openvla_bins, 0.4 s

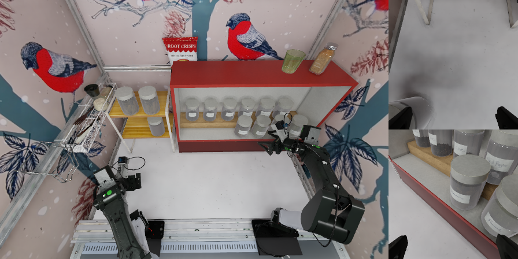R 354 42 790, -62 -24 75, 73 -53 44, 91. L -307 228 760, -5 -2 100, 100 -5 5, 91. Camera 883, 0 -65 -76

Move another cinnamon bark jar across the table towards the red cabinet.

132 129 129 129 129 128 255 99 144 108 109 99 88 255
